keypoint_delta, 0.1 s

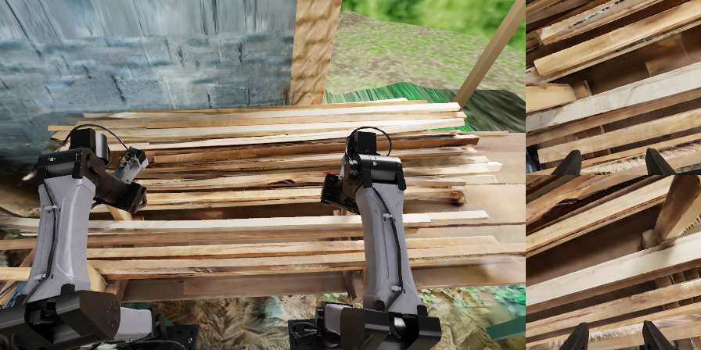R 188 542 394, -4 91 42, 95 16 -25, 46. L -344 540 392, 0 92 39, 96 12 -27, 53. Camera 807, 0 75 66, 100 0 0

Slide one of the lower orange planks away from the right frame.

R491512493518492518496501494 L494517513492507478514499506
